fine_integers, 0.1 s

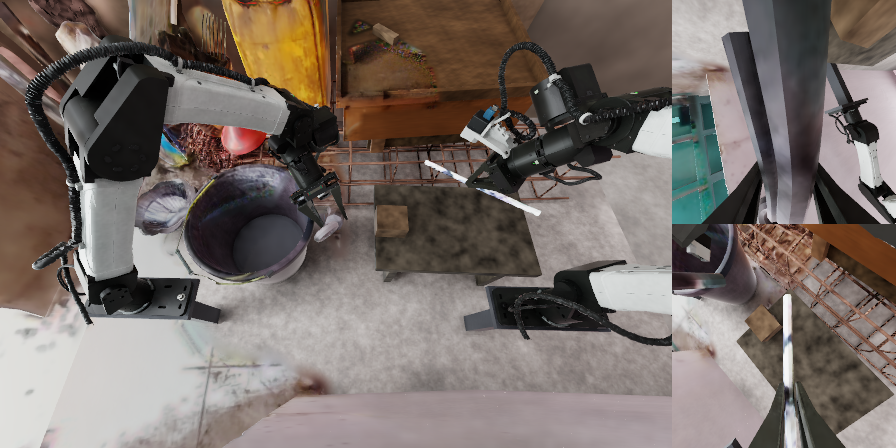R 238 -269 411, 20 44 -88, 74 -65 -16, 12. L 159 17 373, -67 -50 -55, 40 -87 30, 46. Camera -88 -2 872, 43 3 -90, 3 -100 -1
23775,-26861,41141,-25314,-10897,-5209,1225,15926,1742,37345,24062,3348,-11398,4631

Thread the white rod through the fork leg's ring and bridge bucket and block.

23669,-23052,44860,-24310,-12013,-6762,0,16056,2040,39566,22568,5231,-13173,2999
